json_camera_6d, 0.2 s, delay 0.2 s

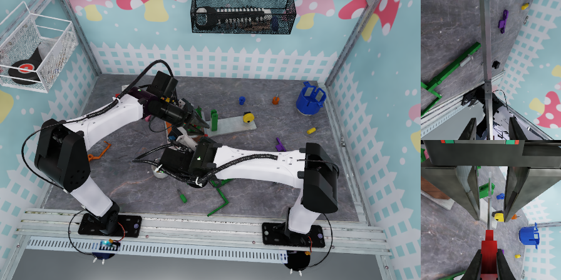R -10 5 760, 13 -48 87, 55 -70 -46, 13. L -26 -36 799, 82 38 42, 56 -68 -47, 31. Camera 845, 1 -56 -83
{"right": {"position": [-0.010, 0.005, 0.760], "rotation": [-0.825, -0.537, -0.174, 0.550, -0.696, -0.462], "gripper": 0.013}, "left": {"position": [-0.026, -0.036, 0.799], "rotation": [-0.108, -0.624, 0.774, 0.559, -0.682, -0.472], "gripper": 0.031}}

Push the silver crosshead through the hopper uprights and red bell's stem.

{"right": {"position": [0.027, 0.050, 0.737], "rotation": [-0.685, -0.634, -0.358, 0.728, -0.571, -0.379], "gripper": 0.000}, "left": {"position": [-0.059, -0.053, 0.780], "rotation": [-0.118, -0.627, 0.770, 0.579, -0.673, -0.460], "gripper": 0.032}}
